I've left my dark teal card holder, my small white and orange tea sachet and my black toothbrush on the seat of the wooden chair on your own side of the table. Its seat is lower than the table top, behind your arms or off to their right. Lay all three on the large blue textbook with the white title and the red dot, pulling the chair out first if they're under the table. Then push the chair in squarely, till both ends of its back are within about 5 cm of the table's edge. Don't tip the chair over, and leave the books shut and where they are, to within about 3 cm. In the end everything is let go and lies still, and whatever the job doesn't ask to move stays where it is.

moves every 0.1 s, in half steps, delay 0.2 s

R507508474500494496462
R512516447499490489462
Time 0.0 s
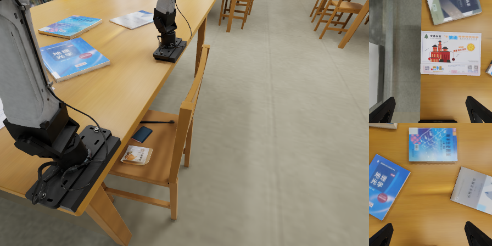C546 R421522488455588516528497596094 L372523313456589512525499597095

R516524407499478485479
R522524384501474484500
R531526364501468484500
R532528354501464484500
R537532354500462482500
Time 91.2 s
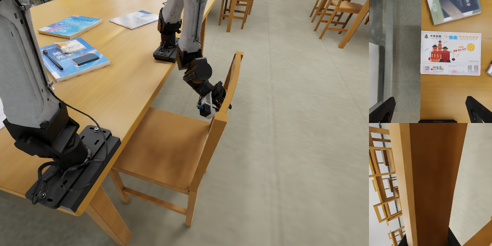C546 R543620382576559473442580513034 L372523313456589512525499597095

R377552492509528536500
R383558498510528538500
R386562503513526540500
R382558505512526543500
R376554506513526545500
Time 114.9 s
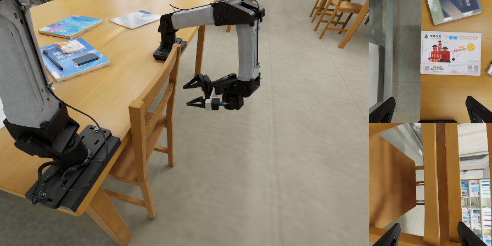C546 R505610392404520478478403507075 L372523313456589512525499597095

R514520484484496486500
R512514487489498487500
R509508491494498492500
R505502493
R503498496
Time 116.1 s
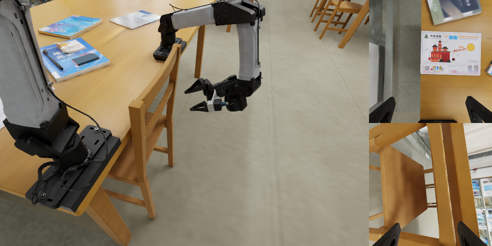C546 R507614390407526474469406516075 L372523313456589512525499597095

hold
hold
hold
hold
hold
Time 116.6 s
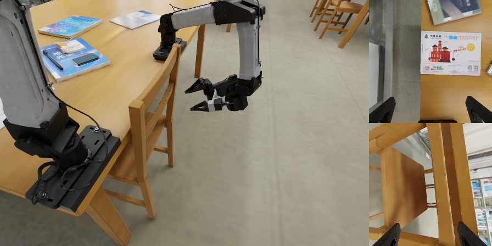C546 R507614390407526474469406516075 L372523313456589512525499597095

hold
hold
hold
hold
hold
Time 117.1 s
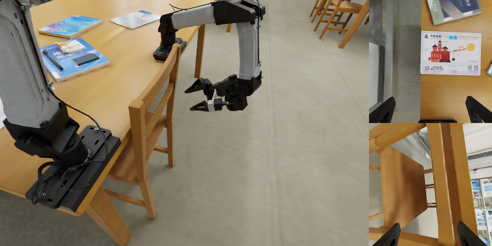C546 R507614390407526474469406515075 L372523313456589512525499597095

hold
hold
hold
hold
hold
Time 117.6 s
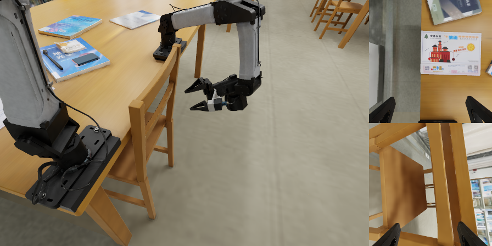C546 R507614390407526474470406515075 L372523313456589512525499597095

done
